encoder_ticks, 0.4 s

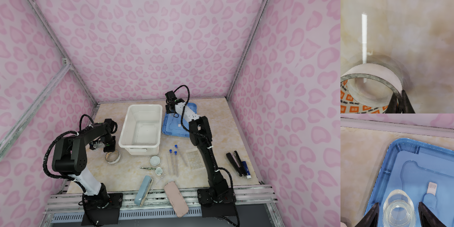R joints 22 142 126 -40 10 13, 576 -95 73, 57 6 -82, 11 -99 0, 57. L joints -1 101 62 -54 -5 -102, 286 313 31, -5 10 -99, 98 19 -4, 8. Camera -136 -77 896, 63 0 -77, -4 -100 -3
2302,3663,3484,1593,2158,2191,57,2039,3198,2752,1434,1989,886,8

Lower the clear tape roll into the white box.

2313,3569,3628,1357,2129,2140,70,2043,3147,3062,1125,2020,1297,0
